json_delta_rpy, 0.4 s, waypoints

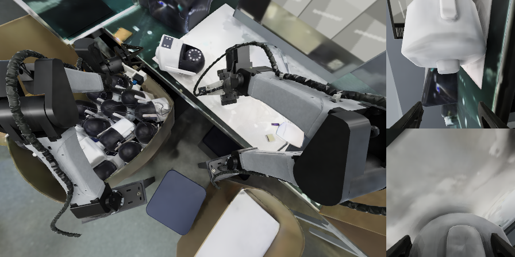R 317 -277 63, 42 -19 -89, 90 -1 43, 93. L 525 30 74, 40 -90 -16, -8 14 -99, 68. Camera 56 -6 558, 23 -18 -96, -26 -96 12

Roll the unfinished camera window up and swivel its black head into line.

{"right": {"position": {"x": 8.0, "y": -0.6, "z": 7.4}, "rotation": {"roll": -0.5, "pitch": -2.2, "yaw": 0.5}, "grip": 1.00}, "left": {"position": {"x": 0.0, "y": 0.0, "z": 0.2}, "rotation": {"roll": 0.0, "pitch": -0.1, "yaw": 0.0}}}
